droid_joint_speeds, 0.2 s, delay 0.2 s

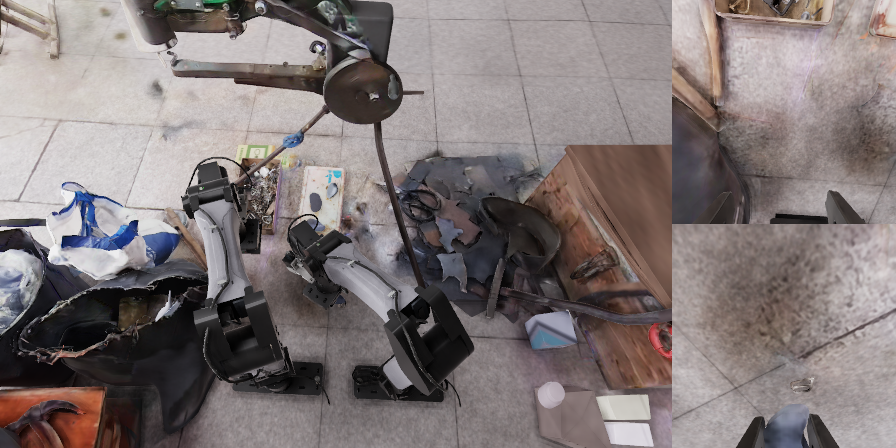R joints 41 86 57 -60 1 -17, 183 33 76, 1 0 -100, 86 -51 1, 28. L joints 21 85 75 -76 2 16, 249 231 161, 7 0 -100, 9 -100 1, 59. Camera -96 10 965, 46 1 -89, 5 -100 1

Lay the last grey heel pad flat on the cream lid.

[-0.28, 0.32, 0.23, 0.24, -0.03, 0.27, 1.00, 0.00, 0.00, 0.00, 0.00, 0.00, 0.00, 0.35]
